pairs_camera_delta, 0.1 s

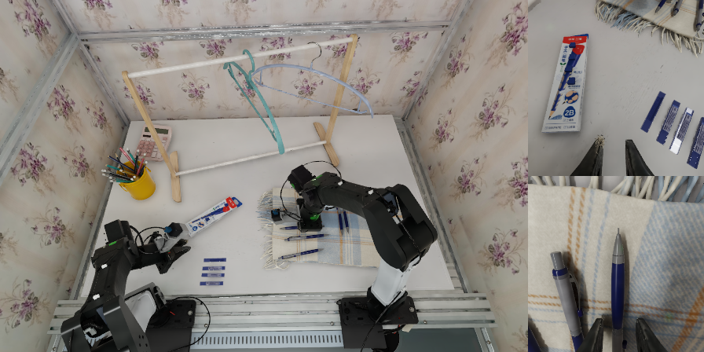R 126 160 958, -11 56 82, -6 -83 55, 30. L -234 208 880, 67 -4 74, 55 69 -47, 21. Camera 923, -2 -54 -84

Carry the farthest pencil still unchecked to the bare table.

R: position x=+0 y=+11 z=+8 rotation rx=-0.1 ry=+0.1 rz=+0.1 grip=+1 | L: position x=+0 y=+0 z=+0 rotation rx=-0.1 ry=+0.0 rz=+0.0 grip=+1
